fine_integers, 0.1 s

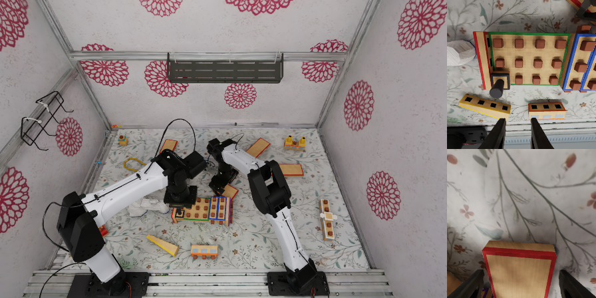R 364 -53 21, -10 7 -99, 82 -55 -12, 82. L 221 82 147, 1 -1 -100, -6 -100 1, 28. Camera -130 -65 890, 63 1 -77, 0 -100 -1
36421,-5290,2148,-26802,-14280,806,8202,22054,8160,14742,31337,-942,145,2778

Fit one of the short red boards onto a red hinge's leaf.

36346,-5000,2114,-26736,-14339,775,8268,22068,8143,14768,31339,-949,135,2748
